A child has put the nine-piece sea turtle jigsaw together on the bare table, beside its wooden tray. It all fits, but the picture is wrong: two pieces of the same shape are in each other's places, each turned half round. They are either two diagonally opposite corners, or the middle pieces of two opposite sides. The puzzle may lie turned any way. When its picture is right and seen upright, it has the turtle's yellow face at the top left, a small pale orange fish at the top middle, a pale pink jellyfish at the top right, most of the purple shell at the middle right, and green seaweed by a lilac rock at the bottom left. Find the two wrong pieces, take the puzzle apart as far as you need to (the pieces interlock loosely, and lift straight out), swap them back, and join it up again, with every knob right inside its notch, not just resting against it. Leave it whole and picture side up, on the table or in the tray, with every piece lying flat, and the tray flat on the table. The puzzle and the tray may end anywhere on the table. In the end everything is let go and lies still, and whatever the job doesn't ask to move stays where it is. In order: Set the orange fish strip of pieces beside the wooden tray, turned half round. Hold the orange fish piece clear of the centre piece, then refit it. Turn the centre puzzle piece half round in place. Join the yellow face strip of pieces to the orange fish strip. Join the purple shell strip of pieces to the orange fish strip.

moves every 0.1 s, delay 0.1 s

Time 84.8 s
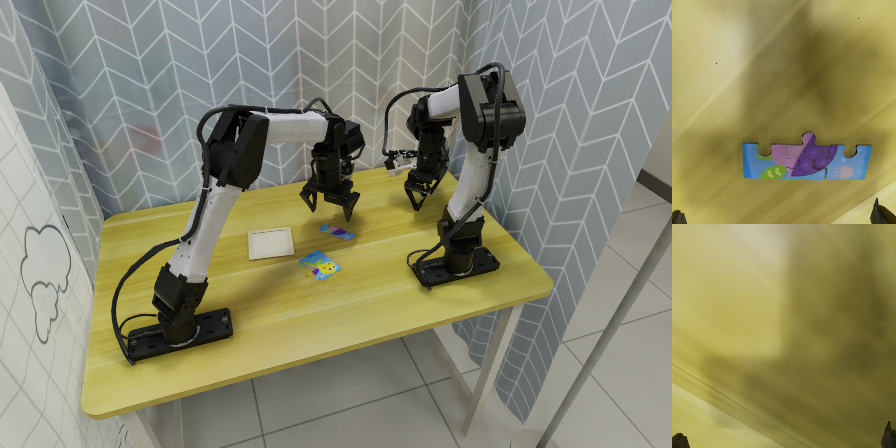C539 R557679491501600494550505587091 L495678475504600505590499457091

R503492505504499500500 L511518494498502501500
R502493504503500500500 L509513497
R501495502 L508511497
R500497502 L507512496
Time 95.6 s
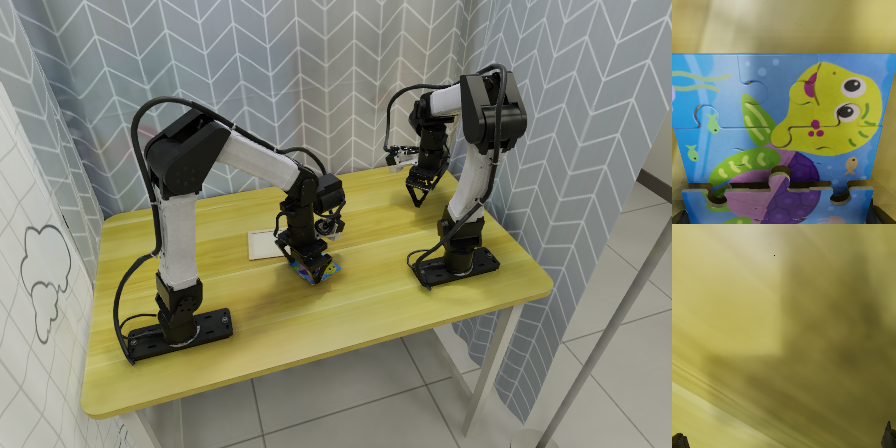C539 R557677492500600496549503587091 L480687436503600500568499426085

L499504499499500501500
L499506499498500503500
L498509498498500503500
L498509498498500503500
L498507499498500503500
L498506499
L498506499
L498506499
L498506499
L498506499
L499504500
L501502501
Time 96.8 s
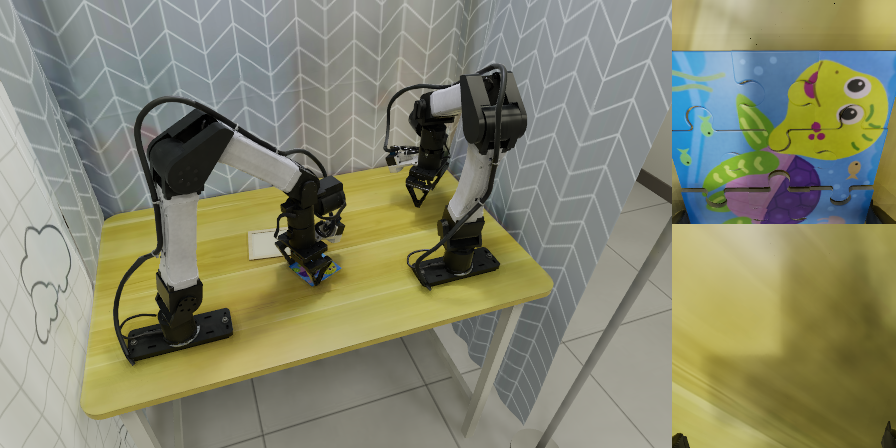C539 R557677492500600496549503587091 L480688436501600499568499426085

L502500502
L502500502
hold
hold
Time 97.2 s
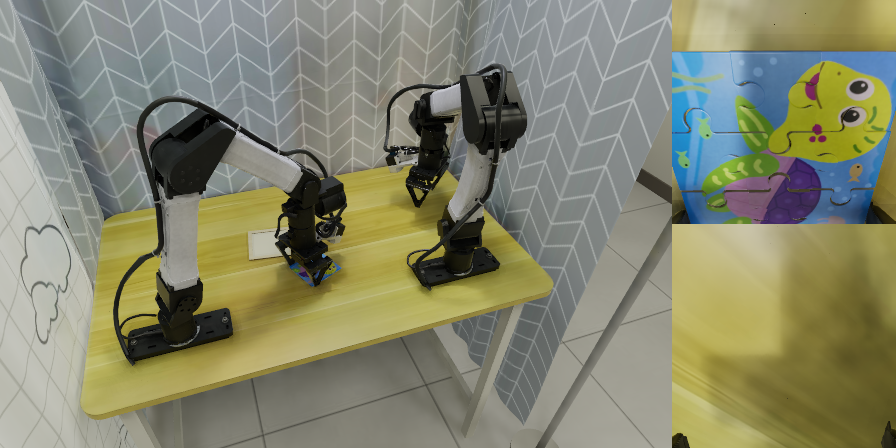C539 R557677492500600496549503587091 L480688436500600499568499426085

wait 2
L501500501
L503499502
L503499503
L504499504
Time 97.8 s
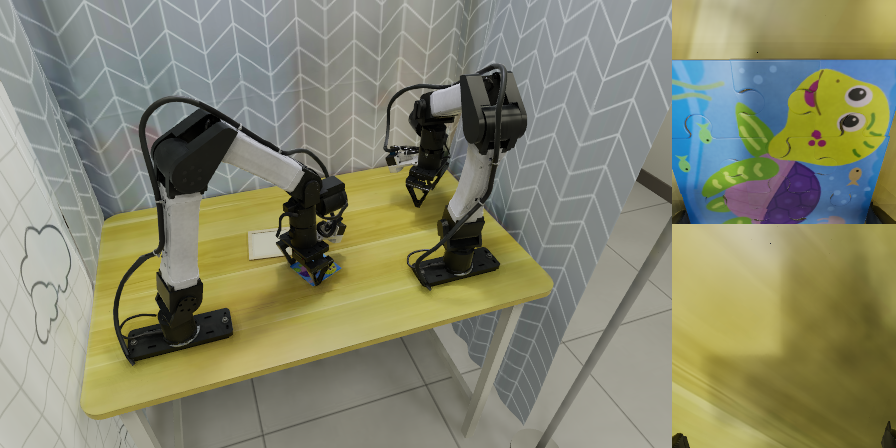C539 R557677492500600496549503587091 L480688437500600499568499426085

L503499503
L502499501
hold
hold
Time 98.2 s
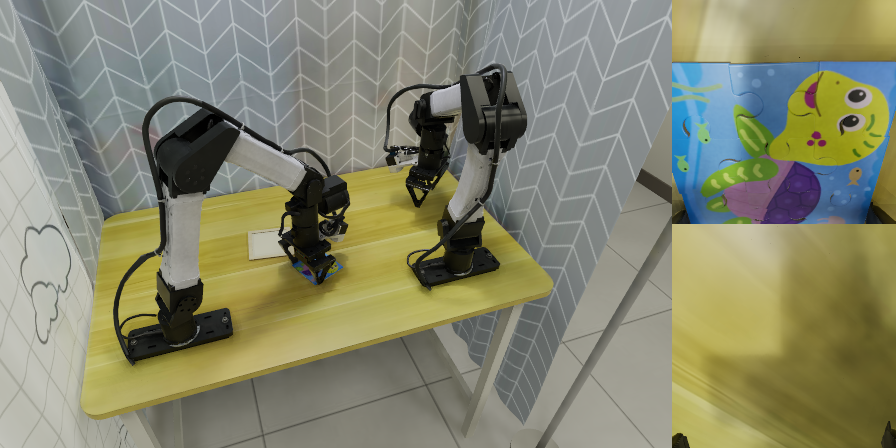C539 R557677492500600496549503587091 L481688437501600499568499426085

L500499501500500499514
L500499500500500499507
L502495501501500499500
L503492502502500498500
L504488504503500497500
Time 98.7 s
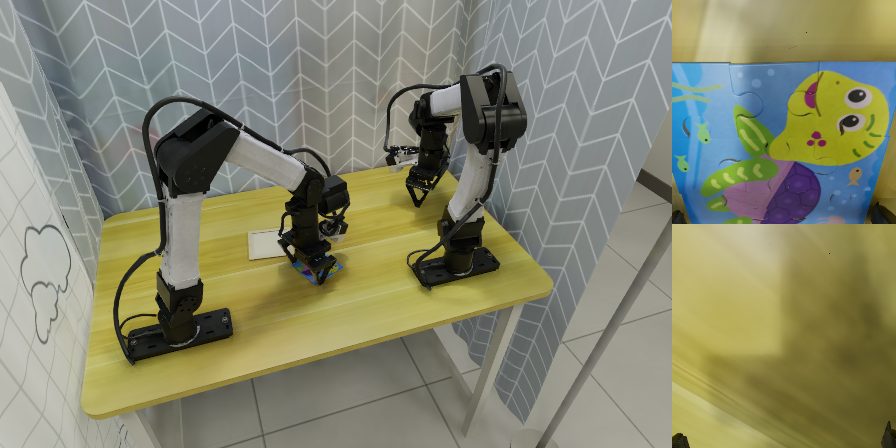C539 R557677492500600496549503587091 L481688437501600499568499426091

L505484504503500495500
L506480505504500495500
L508476506504500494500
L505473504503500496500
L501472501501500498500
L499472500501500499500
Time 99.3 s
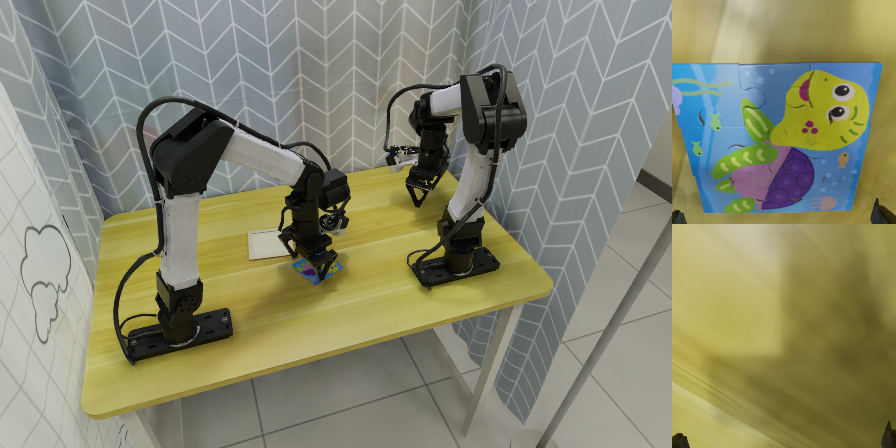C539 R557677492500600496549503587091 L482684438501600499568499426091

L500472501501501499500
L502478502
L503484503503500497500
L503488502503500496500
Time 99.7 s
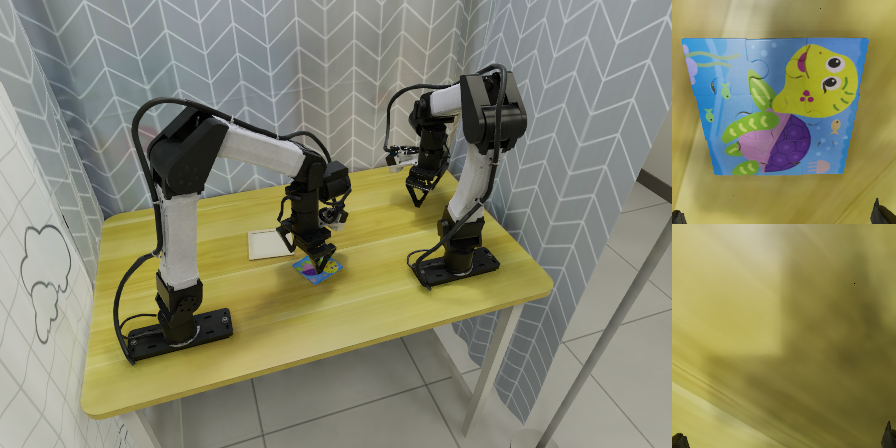C539 R557677492500600496549503587091 L481679437498600497568499426091

L502489502502500497500
L502489502502500497500
L502489502502500497500
L503491502502500497500
L502494501
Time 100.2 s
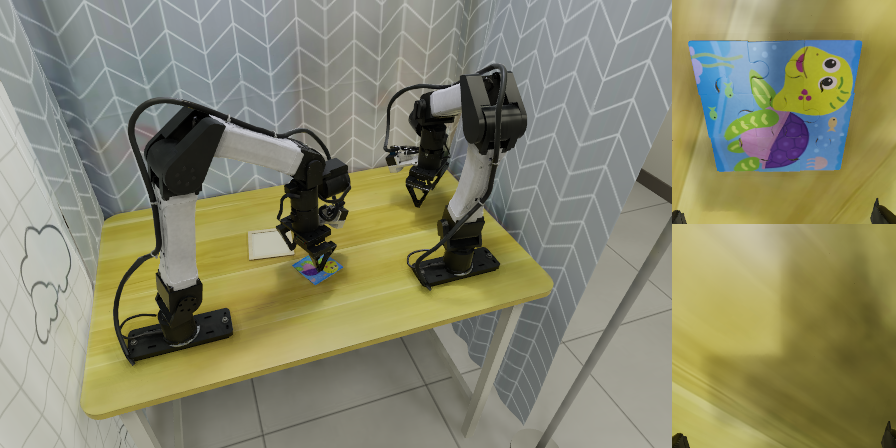C539 R557677492500600496549503587091 L481677437500600498568499426091

L500498500
hold
hold
hold
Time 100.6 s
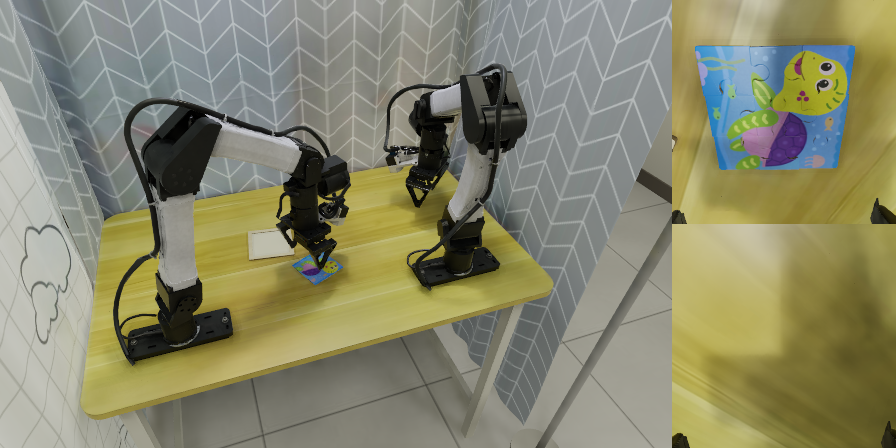C539 R557677492500600496549503587091 L482676438501600499568499426091

hold
hold
hold
hold
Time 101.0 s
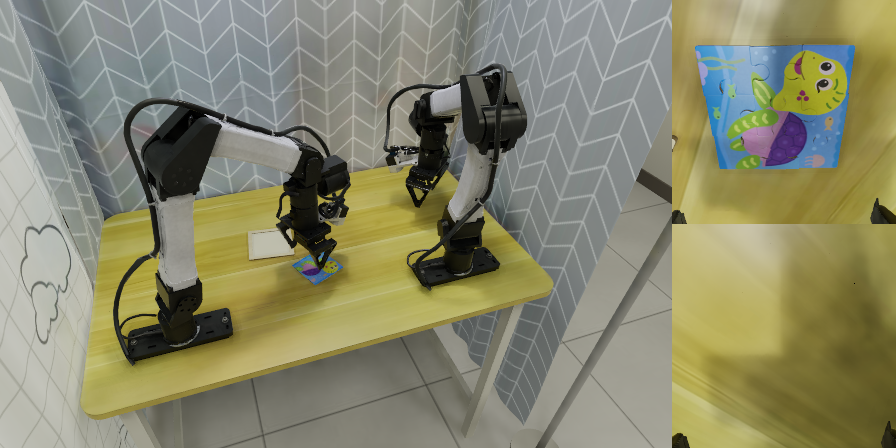C539 R557677492500600496549503587091 L482676438501600499568499426091

hold
hold
hold
hold
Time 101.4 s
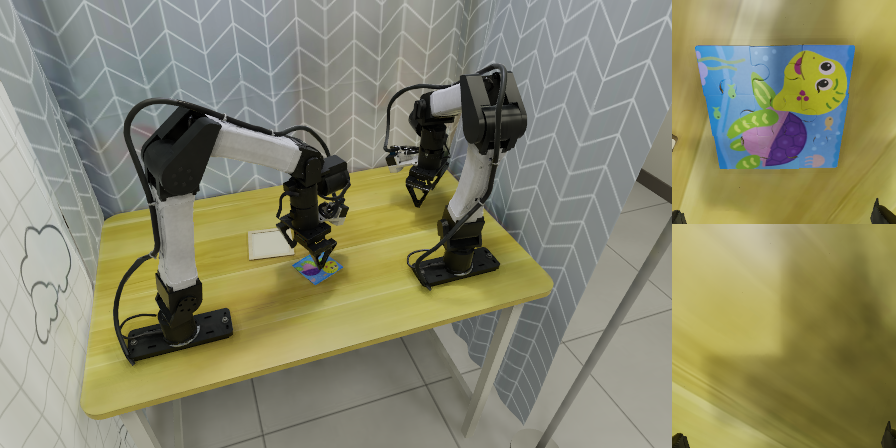C539 R557677492500600496549503587091 L482676438501600499568499426091

hold
hold
hold
hold
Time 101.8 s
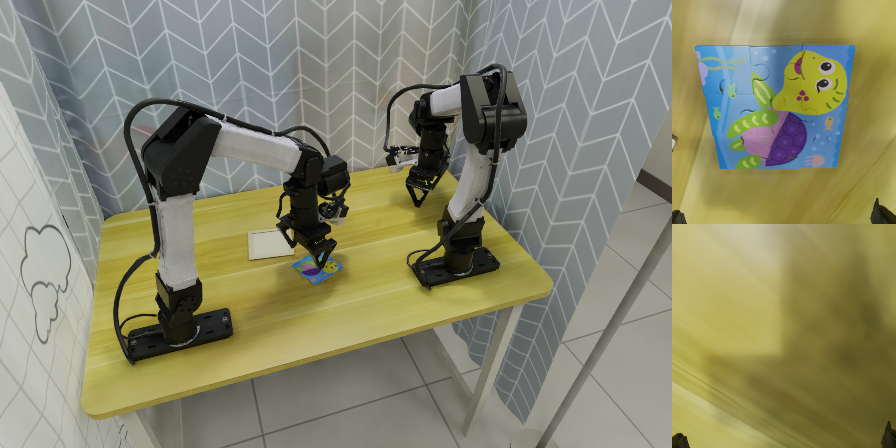C539 R557677492500600496549503587091 L482676438501600499568499426091

done
